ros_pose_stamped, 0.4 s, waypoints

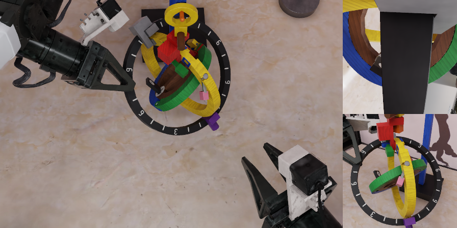R 154 -125 293, 85 51 -17, 51 -86 0, 36. L 303 78 233, -17 -81 -57, -42 -46 78, 17. Camera -6 -1 845, 39 0 -92, 0 -100 0
right_pose: {position: {x: 0.1544, y: -0.1255, z: 0.2933}, orientation: {x: -0.736, y: -0.205, z: -0.622, w: 0.170}}
right_gripper: {position: 0.0361}
left_pose: {position: {x: 0.3031, y: 0.0779, z: 0.2325}, orientation: {x: 0.855, y: -0.230, z: 0.026, w: 0.464}}
left_gripper: {position: 0.0174}

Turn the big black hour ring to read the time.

right_pose: {position: {x: 0.1545, y: -0.1255, z: 0.2935}, orientation: {x: -0.735, y: -0.203, z: -0.624, w: 0.169}}
right_gripper: {position: 0.0358}
left_pose: {position: {x: 0.3035, y: 0.0783, z: 0.2331}, orientation: {x: 0.852, y: -0.229, z: 0.026, w: 0.470}}
left_gripper: {position: 0.0308}
